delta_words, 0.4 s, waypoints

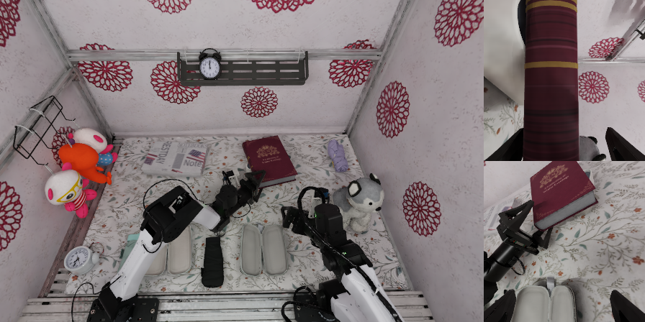R 174 735 396, -30 56 78, 89 45 2, 93. L 76 797 574, 72 0 70, 0 -100 0, 82. Camera 888, 0 77 64, 100 0 0

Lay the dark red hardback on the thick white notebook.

L right 2 down 8 away 8 tipnear 1 ccw 2 tipleft 1
